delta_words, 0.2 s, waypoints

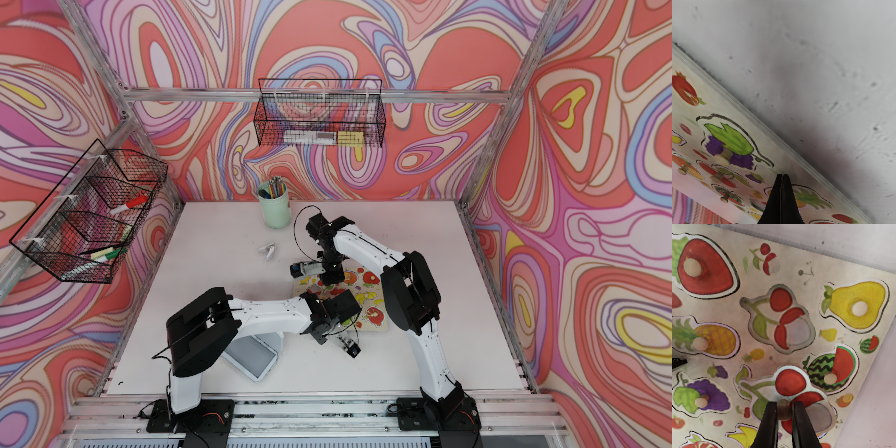R -26 823 469, -14 99 -1, -18 -2 98, 12. L -16 872 360, 9 92 38, -73 32 -60, 0. Camera 895, 0 76 65, 100 0 0

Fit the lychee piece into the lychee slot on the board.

R left 46 down 21 near 12 tipnear 1 cw 1 close 12 L right 0
